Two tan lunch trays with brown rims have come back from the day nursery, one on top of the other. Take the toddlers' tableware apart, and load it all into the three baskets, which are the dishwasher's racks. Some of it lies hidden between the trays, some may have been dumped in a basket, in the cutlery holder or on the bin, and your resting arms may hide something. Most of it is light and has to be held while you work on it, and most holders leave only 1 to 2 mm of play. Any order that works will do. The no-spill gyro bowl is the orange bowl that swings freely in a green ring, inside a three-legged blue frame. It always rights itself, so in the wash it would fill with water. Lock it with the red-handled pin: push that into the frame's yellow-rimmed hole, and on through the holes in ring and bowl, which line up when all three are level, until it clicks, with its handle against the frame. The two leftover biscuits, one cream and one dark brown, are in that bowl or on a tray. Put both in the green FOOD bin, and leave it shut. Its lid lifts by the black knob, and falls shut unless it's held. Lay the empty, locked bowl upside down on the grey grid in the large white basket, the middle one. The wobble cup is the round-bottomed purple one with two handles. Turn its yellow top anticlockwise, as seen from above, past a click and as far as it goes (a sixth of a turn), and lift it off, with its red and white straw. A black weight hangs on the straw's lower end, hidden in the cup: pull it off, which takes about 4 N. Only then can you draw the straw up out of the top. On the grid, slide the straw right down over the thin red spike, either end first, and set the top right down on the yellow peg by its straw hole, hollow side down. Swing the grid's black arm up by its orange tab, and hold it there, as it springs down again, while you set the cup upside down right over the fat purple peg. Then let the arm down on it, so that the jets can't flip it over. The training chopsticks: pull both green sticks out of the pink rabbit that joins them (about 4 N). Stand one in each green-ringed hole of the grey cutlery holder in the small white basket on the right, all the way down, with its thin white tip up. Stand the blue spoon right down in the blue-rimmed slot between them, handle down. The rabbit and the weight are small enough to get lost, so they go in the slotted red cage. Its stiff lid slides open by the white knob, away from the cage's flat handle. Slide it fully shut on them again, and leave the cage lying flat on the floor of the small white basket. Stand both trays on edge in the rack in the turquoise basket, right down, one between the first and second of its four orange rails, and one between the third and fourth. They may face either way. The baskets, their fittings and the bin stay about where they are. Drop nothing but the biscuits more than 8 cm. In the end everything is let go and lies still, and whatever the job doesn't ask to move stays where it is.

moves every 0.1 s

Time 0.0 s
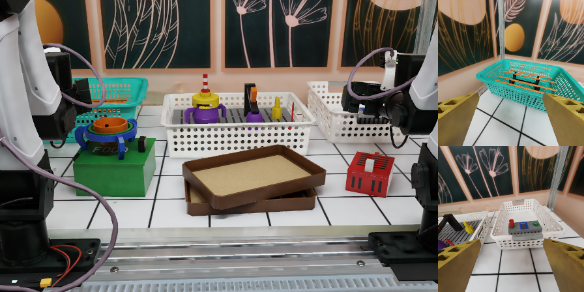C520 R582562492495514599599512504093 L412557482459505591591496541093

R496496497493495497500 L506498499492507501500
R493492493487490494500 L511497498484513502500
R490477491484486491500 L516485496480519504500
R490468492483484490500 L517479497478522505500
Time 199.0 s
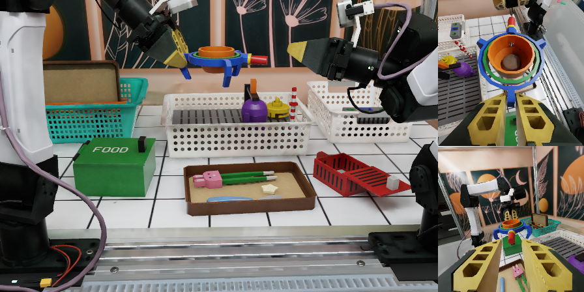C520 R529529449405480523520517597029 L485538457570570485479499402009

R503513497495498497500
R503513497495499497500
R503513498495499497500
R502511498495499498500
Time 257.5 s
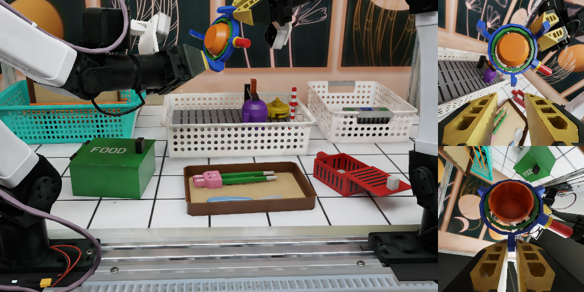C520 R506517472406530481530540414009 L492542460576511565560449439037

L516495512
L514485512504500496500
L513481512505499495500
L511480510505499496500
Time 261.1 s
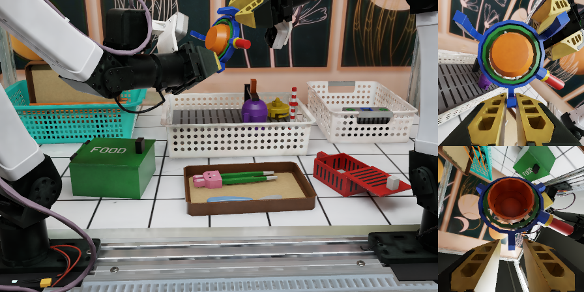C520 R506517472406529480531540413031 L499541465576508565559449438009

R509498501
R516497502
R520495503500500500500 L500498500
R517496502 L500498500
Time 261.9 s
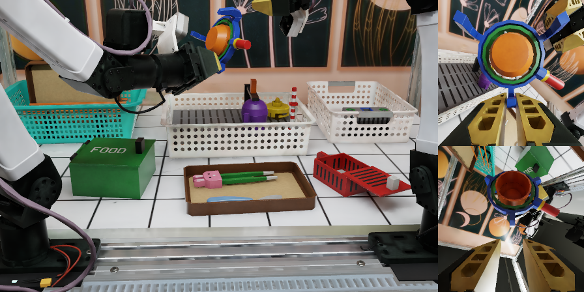C520 R514511472406529482530544415031 L499541465576508565559449438009

R508511509496500498500 L499498500
R507510510496500498500 L499498500
R506509510496500499500 L499498500
R504510508495500499500 L499498500
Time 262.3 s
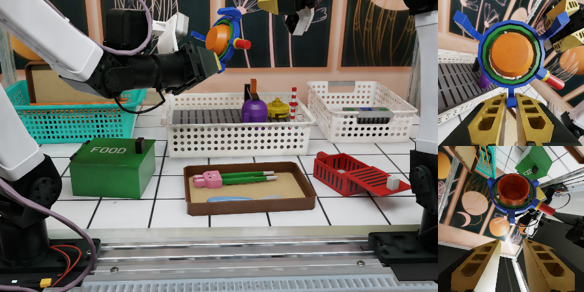C520 R516511472406529482530544415031 L499541465576508565559449438009

R502511507495500499500 L499498500
R500511507496500499500
R499511508496500499500
R499511508496500499500
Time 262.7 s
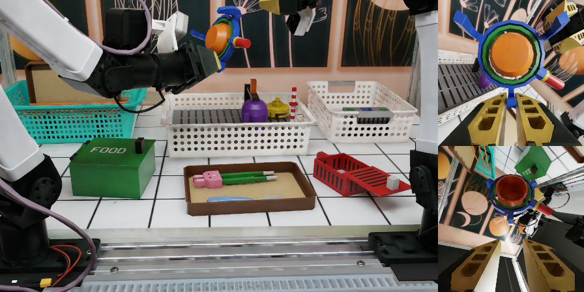C520 R516511472406529482530543415031 L499540465576508565559449438009

R499511509496500499500
R500510508496500499500
R500506505
hold
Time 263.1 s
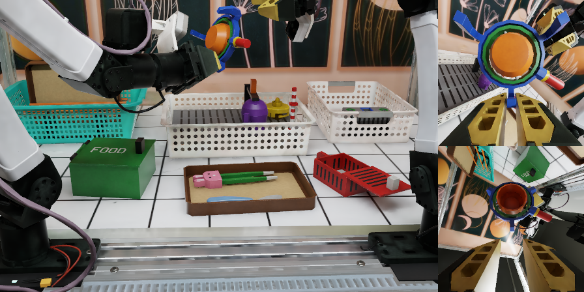C520 R516514474406530481530540413031 L499540465576508565559449438009

R500498499
R500498499
hold
hold
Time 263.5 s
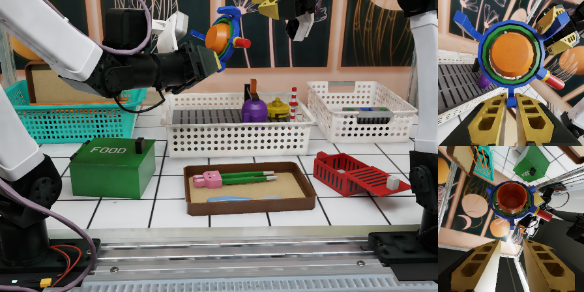C520 R516513474406529481530540413031 L499540465576508565559449438009

hold
L494518515487494509492
L488536529475488518492
L482546541467484530492
L477557546462483539492
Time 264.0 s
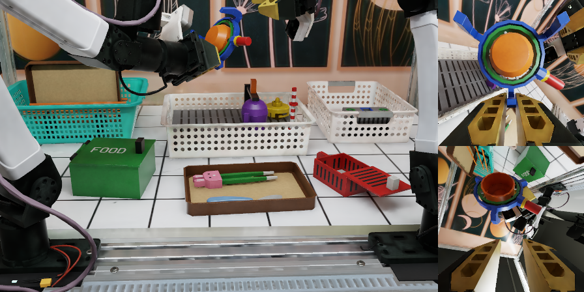C520 R516513474406529481530540413031 L498541474567527569570448451009

L471571541458485547492
L465579533456488552492
L462578526457492552492
L460573522460496551492
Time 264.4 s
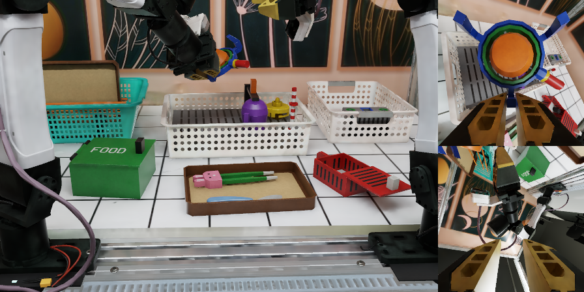C520 R516513474406529481530540413031 L495552492539570559592469476009

L463570510467500543492
L466567500472504535492
L471562488479504525492
L478553488485503517492
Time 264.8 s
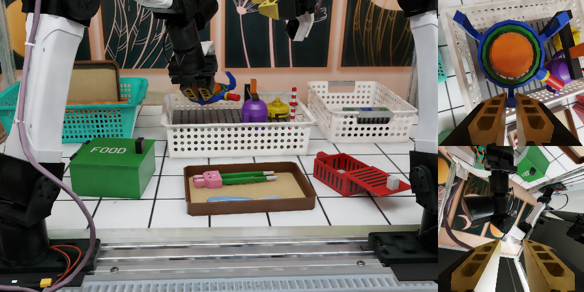C520 R516513474406529481530540413031 L490566497518588544597490479009

L483546488490502512492
L485546489491501509492
L487543491492501508492
L490534495494500507492
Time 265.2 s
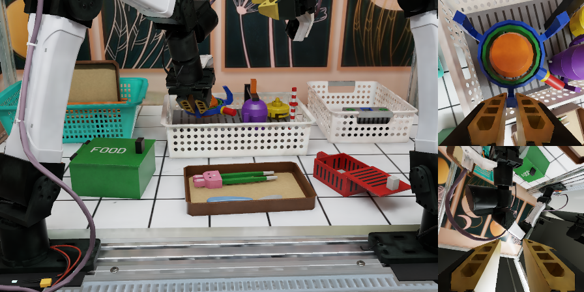C520 R516513474406529481530540413031 L488572495515590540597493479009

L491527497495500506492
L491525497495500506492
L491526496494500506492
L491526495494500506492
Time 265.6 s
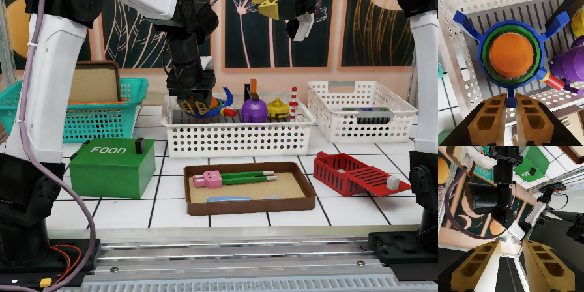C520 R516513474406529481530540413031 L488574495514591540598494479009

L491523495494500506492
L492515496496500504492
L494506498498500502492
L496501497
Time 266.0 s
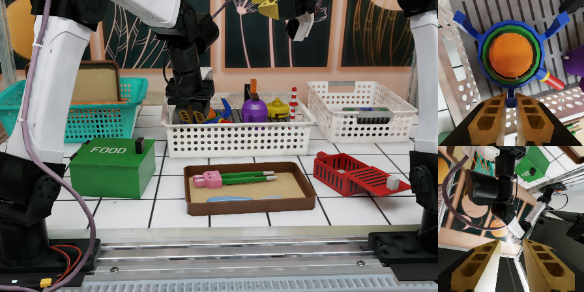C520 R516513474406529481530540413031 L487578495511592537598497478009

L497501497
L497501497
L497501497
L497501497
L497501497
L497501497
L497501497
L498501497
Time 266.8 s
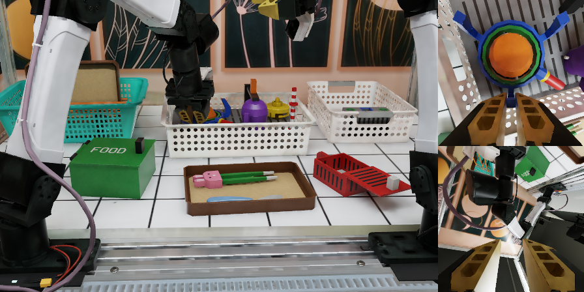C520 R516513474406529481530540413031 L487578495511592537598497478009

L498501497
L498501497
L498501497
L498501497
L498501498
L498500498
L498500499
L498500498499500501518
L499500498499500501518
L498488493499500501514
L504474491
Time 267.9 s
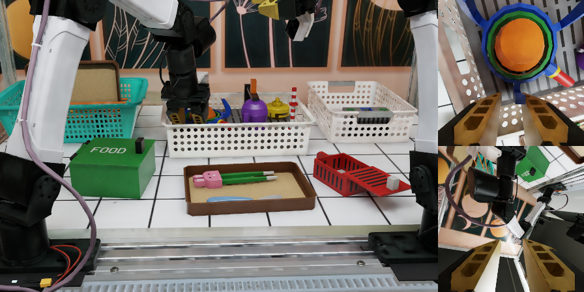C520 R516513474406529481530540413031 L484580493508594533598499480025

L508461482502509500500
L511450475504516501500
L516457460504533504515
L524471447503548507515
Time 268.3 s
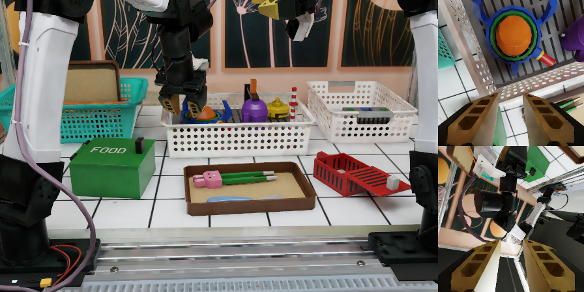C520 R516513474406529481530540413031 L482570484508594532594504465036

L528496436498558508519
L529513434493561508512
L529523437491562505510
L530525439490562502500
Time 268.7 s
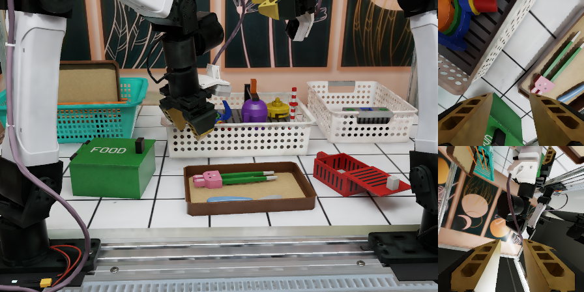C520 R516513474406529481530540413031 L485575467509597521566509426052

L529519448492554498500
L527512457494545494500
L524502474497530492500
L522495486499519491500
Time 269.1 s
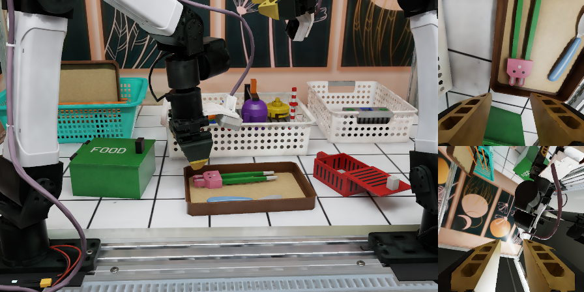C520 R516513474406529481530540413031 L487584453509599504527501404054

L523489496501511490500
L522489497502508491500
L522489498502506491500
L521489498502506491500
